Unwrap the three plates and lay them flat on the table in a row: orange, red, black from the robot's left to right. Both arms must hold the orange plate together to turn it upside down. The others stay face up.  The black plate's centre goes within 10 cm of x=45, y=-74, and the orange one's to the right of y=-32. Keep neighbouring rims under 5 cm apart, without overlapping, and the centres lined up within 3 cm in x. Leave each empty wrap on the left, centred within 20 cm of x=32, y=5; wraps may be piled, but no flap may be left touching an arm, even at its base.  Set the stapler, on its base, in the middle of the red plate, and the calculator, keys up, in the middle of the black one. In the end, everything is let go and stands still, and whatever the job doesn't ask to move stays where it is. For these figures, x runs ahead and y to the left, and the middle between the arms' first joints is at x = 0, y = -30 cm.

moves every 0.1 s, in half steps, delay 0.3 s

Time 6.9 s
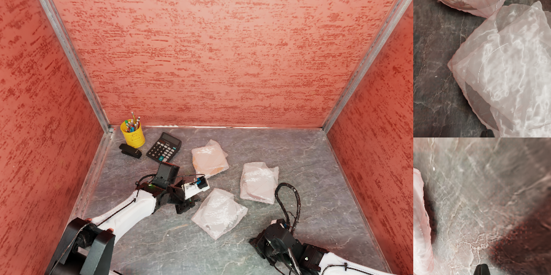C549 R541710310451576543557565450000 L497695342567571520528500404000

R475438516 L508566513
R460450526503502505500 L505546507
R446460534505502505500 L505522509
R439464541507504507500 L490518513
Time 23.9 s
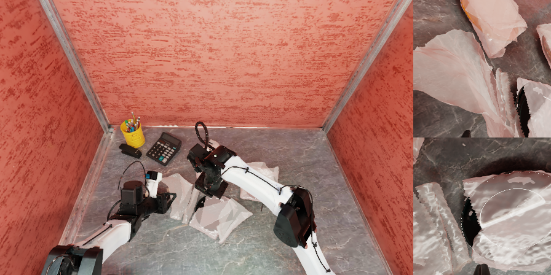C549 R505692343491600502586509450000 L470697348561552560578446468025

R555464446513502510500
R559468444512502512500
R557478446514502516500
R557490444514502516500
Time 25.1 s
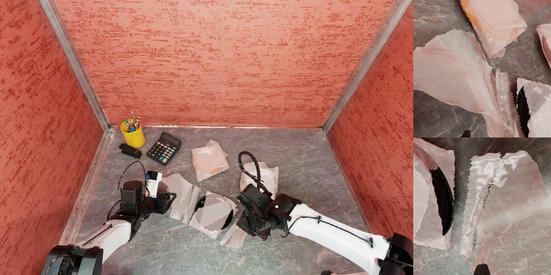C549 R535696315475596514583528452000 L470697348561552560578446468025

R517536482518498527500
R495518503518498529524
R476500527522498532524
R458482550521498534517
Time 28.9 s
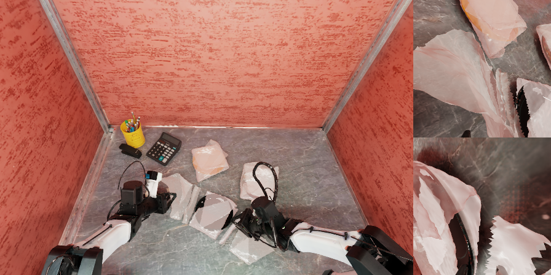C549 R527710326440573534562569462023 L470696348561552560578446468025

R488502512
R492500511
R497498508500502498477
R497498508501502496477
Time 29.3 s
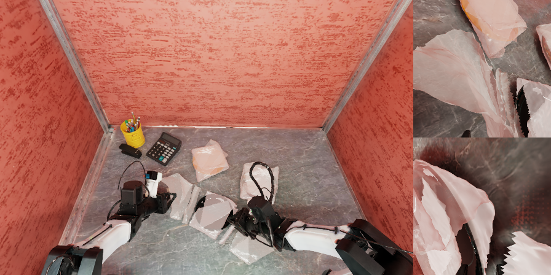C549 R524711328438571534561570464023 L470696348561552560578446468025

R497496508502502498491
R497498508
R497498506
R499498506
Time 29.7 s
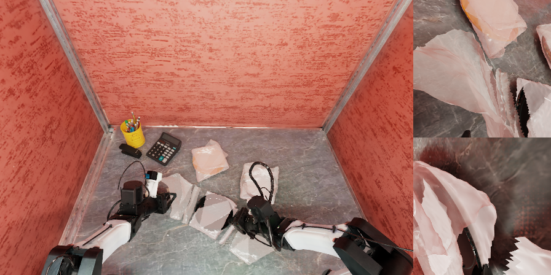C549 R523711328438571534561571463003 L470697348561552560578446468025

R501490504
R501484504
R502484502
R502484502
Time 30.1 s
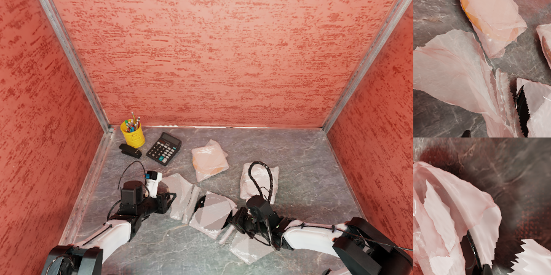C549 R523711329439571534561570463003 L470697348561552560578446468025

R502486502
R502486502
R502486500
R502486502
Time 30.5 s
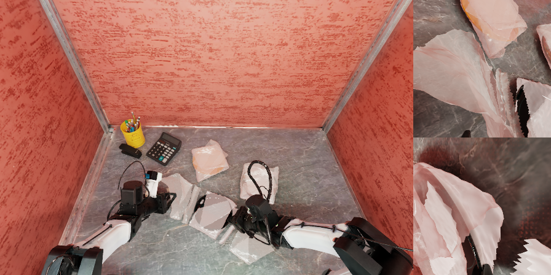C549 R523711329440572534562569463003 L470697348561552560578446468025

R502488502
R498488502
R495490503
R495490503
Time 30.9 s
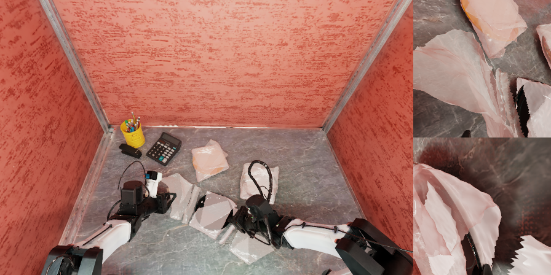C549 R523711329440573534562569462003 L470697348561552560578446468025

R496494501
R496494501
R496494501
R498496502
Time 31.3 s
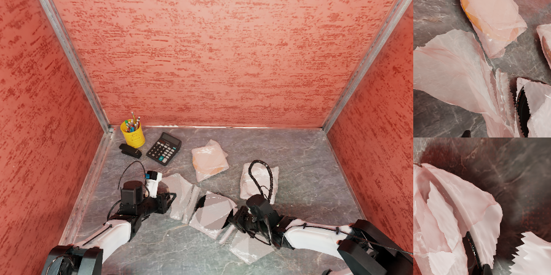C549 R523710329440572535562569462003 L470697348561552560578446468025

R498498502
hold
hold
hold
R515502478 L475500504
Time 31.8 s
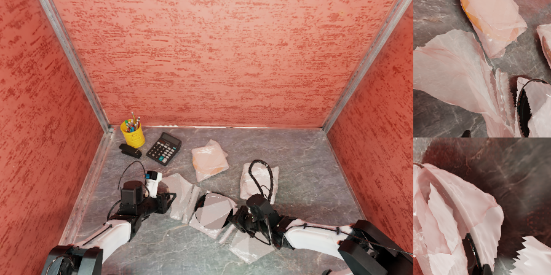C549 R523709329440572535561570463003 L470697348561552560578446468025

R530502460 L448500510
R546500440 L425498517501502504490
R548498435 L420496518503506507490
R544504438495500495498 L431494516505508509490
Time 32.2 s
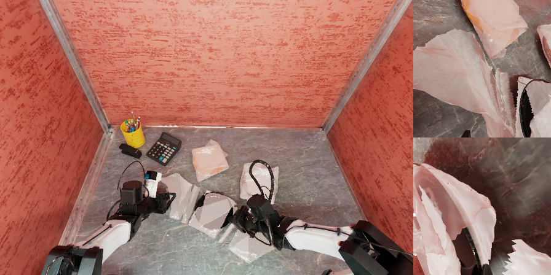C549 R524709328439571536561571464003 L468697349560552560578446469025

R560508440491502493498 L429490512507508517490
R571506444489502490498 L434486506508508526490
R570506452489502490498 L447484504509508524490
R579506474487508490498 L445484500508504526490
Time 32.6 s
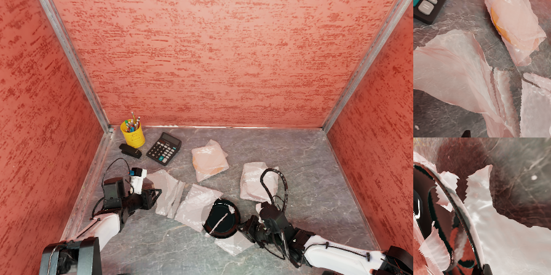C549 R530705319436567538559574467003 L454696353556554563581450470025

R585512489484512487498 L438482495510498530490
R586516493482512487498 L436478494510494530490
R582512492483510489498 L432474498511488532490
R578506492483508493498 L428476497511484534490
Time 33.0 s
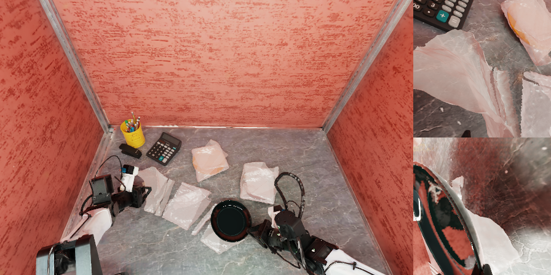C549 R540701316438566542557575467003 L444694354550557565586461468025

R570498494486508496498 L432480496509482532490
R567490500488508498498 L430484495507478531490
R564486508490510500498 L432488494505476531490
R561486511492510501498 L435494490504476529490
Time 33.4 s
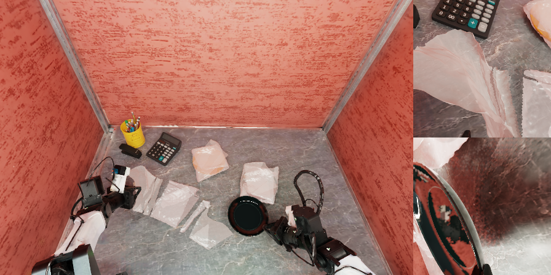C549 R555701319446570547555572457003 L434691353537560571593477471025

R560490517491512503498 L437500490502476529490
R559494521491514503498 L437502490502474529490
R561494527493518505498 L436500492504474529490
R562496532493520505498 L434498496503472531490
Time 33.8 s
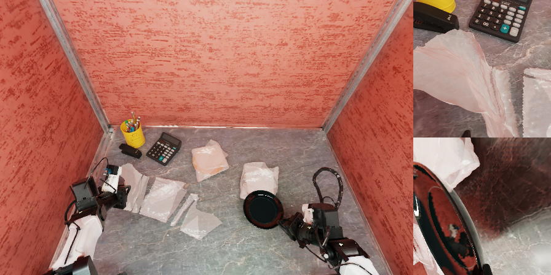C549 R568699323453570553550571451003 L425689353520561576598491481025

R563494538495522505498 L431496500503472533490
R564488546499522506498 L431496502503472533490
R567486553503524505498 L431498504503472533490
R569488553503524505498 L428500505501472535490
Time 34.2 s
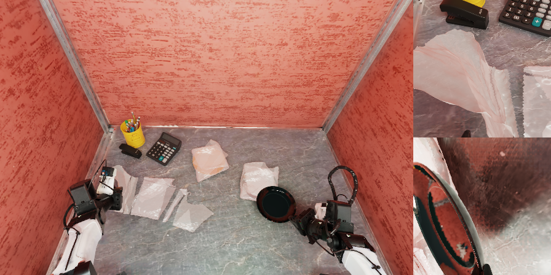C549 R580700328461573556542568441003 L417690352503563578600505492025

R567488551503524505498 L430502510501474535490
R571494551503524505498 L427504515499474536490
R573500552503522505498 L422504519498476538490
R566504546501520504498 L428500519499480534490
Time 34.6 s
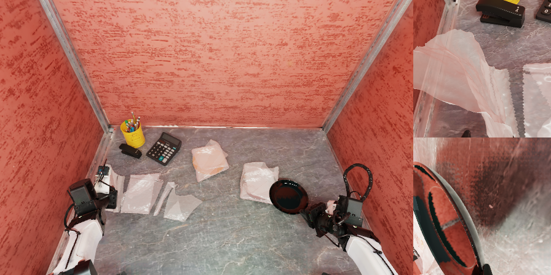C549 R591700334470573562533568435003 L408689352484562577598520504025

R566512544501516504498 L430496524501484533490
R562514542503514505498 L437488527503488531490
R559518539503512505498 L442490526502490529490
R536510528503506505498 L453492515501490522490
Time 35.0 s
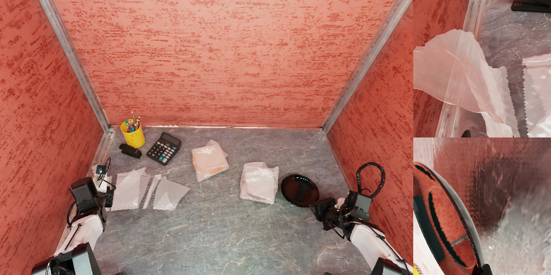C549 R603702341478573565525569432003 L399692354468560573593534512025

R526508526 L460492508500492516490
R523510524 L467494505500492512490
R521516521501500504498 L469494507500492510490
R518518517 L472496508499494508490
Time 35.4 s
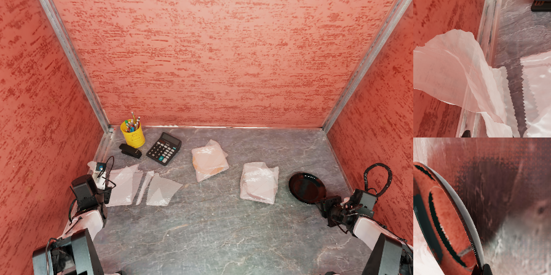C549 R611705345483573566520569430003 L394692358460556573588545514025

R508508513 L477496505499494506490
R506508511 L479496503499494504490
R503510509501498506498 L482496501499494504490
R501518506501498506498 L484496502501494504490
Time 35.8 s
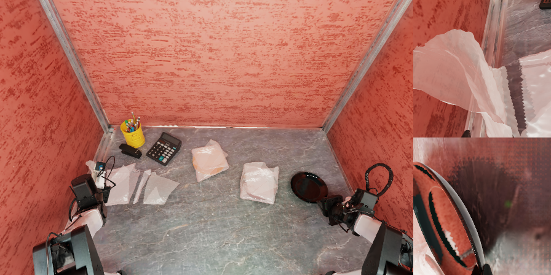C549 R614708347483572567520569430003 L392692358458555572587548514025

R499522504499498508498 L484496502501494504490
R496524501499498508498 L486496502
R492522499497498508498 L490496500
R490518497497498508498 L494496501
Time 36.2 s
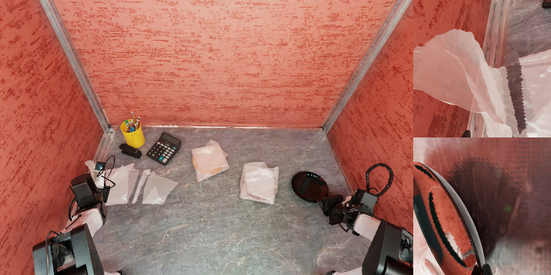C549 R615709348484571568520570431003 L391692358457554572586549515025

R491516493497498510498 L498496502
R489518492495498509498 L502496502
R487520490495498509498 L502496502
R487520490495498509498 L502496502
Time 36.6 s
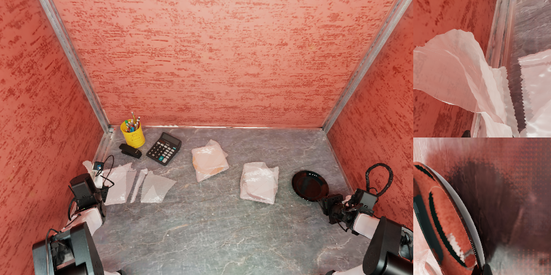C549 R616709349485571569521571433003 L389692358454554571585550517025

R489518490495500509498 L502498502
R493510493495500507498 L502498502
R497504495 L502498502
R499504496
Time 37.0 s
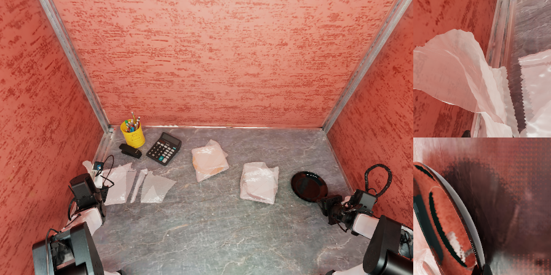C549 R615711349483571569520571432003 L389692358454554571585550517025

R499504496
hold
hold
hold
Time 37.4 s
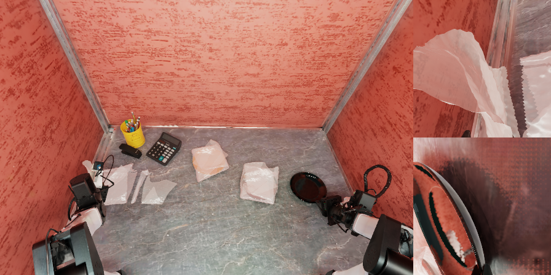C549 R615711348482571568519571432003 L389692358454553571585550517025

hold
hold
R502502498498500500519 L500500500498500498516
R502502498498500500519 L502500500498500498516
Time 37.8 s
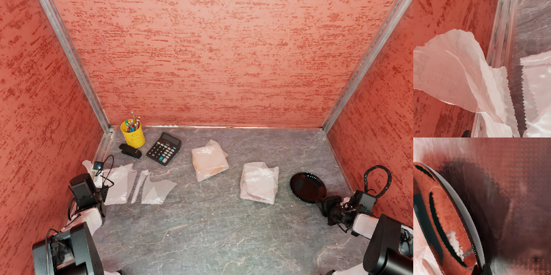C549 R615711348481571568518571432003 L389692358454553571585550517025

R502500500500500498515 L502500500498500500514
R505496505 L502504498
R505494507 L503506496
R505494507 L503504496
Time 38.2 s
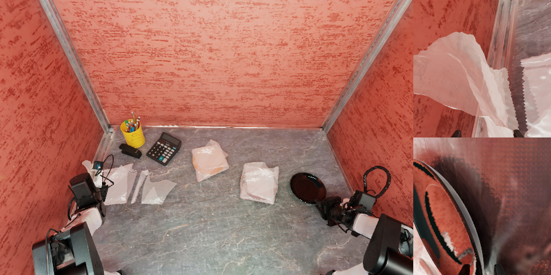C549 R614712347480572566517569430020 L389692359454553571585550517039

R510474487 L519484470
R513454468 L537462445
R494432459503488496500 L553434429
R466420458502472500500 L562428424
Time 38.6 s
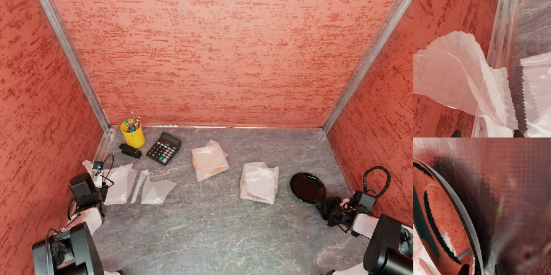C549 R614712347480572566517569430021 L389692359454553571585550517039

R432424465499456504500 L570430442493500495500
R413432462495448507500 L572434452487498490500
R401448457493444509479 L583438470484502487461
R395458456493442509479 L594440478486504486461
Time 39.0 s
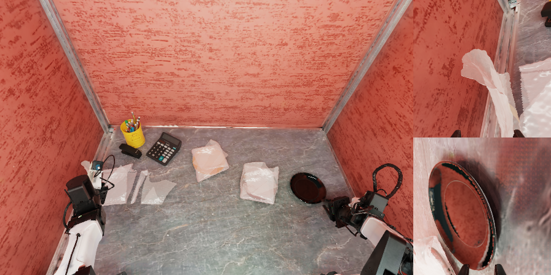C549 R616702343481571568524570433021 L396676351454548575583552518039

R393472455495440509493 L618478485480514483483
R395478456495440507500 L633508490477520478500
R399482458497440508500 L646528498475526476500
R401482461499440506500 L649530504478528474500
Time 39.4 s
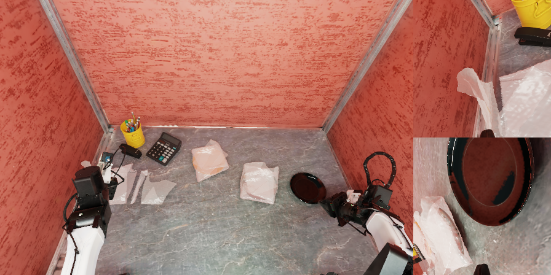C549 R606694340465572560539569439000 L412662350461551577586550510000

R405484461499442508500 L652528511480530475500
R407486460499442508500 L654522513482530475500
R409488460497442510500 L657514518484532473500
R409488460497444510500 L661512520486534472500
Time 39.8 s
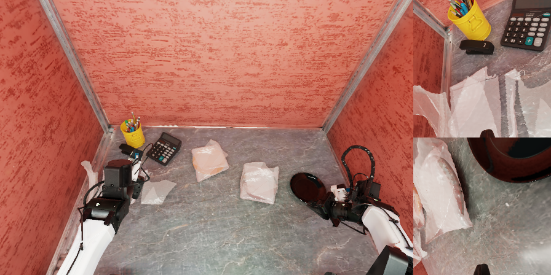C549 R593691336450573546556568452000 L438664352483562576590541487000

R432488467497460510500 L665510521486536470500
R457490475497476510500 L669510522486538470500
R478490483497490510500 L672506524486540470500
R482492487497494508500 L676500525489540468500
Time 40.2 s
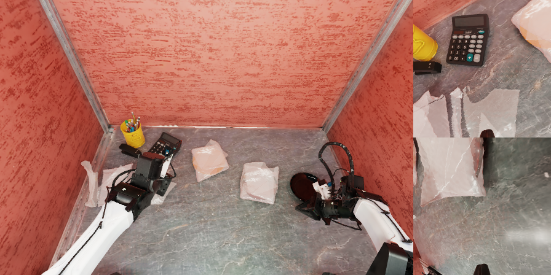C549 R581691332439573530567568470000 L464667355505570572589529465000

R483490489497496508500 L674504524489538468500
R485490490497498510500 L672508524491538468500
R487492492497498508500 L660524522492532472500
R489494494499498506500 L653538521493526477500
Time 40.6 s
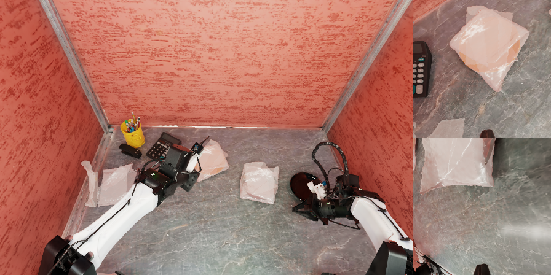C549 R579690331437573526569568474000 L490670359528574562582515444000

R492496497 L639558517495516481500
R496498499 L629570518498510484500
L618580520500504488500
L614582523504500488500
